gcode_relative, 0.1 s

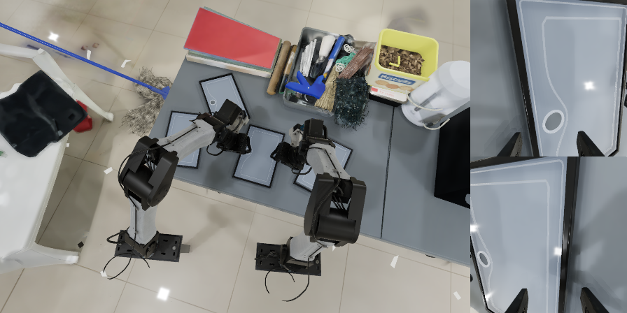R 338 -182 25, 19 43 -88, -16 -87 -46, 48. L 360 -52 30, 5 -50 -86, -28 -84 47, 49. Camera 5 -45 902, 35 2 -94, 9 -100 1

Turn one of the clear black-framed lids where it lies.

T1 G91 G1 X0.0 Y0.0 Z0.0 A0.0 B0.0 C0.0 S48.2
T2 G91 G1 X0.0 Y0.0 Z0.0 A0.0 B0.0 C0.0 S48.2
